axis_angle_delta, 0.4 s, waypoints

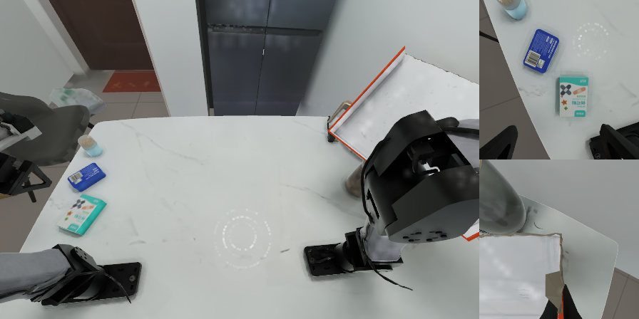R 34 -514 361, 29 -54 -79, -89 -47 -1, 2. L 201 434 180, 28 -11 -95, -35 -94 1, 86. Camera -65 -4 568, 59 -9 -80, -9 -99 4

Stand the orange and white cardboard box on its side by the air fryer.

right position: -9.7 -8.2 4.5; rotation: -0.86 -0.17 -0.47 24.9; gripper: 0.0
left position: -0.1 0.0 0.0; rotation: 0.92 -0.07 -0.39 0.3; gripper: 8.7
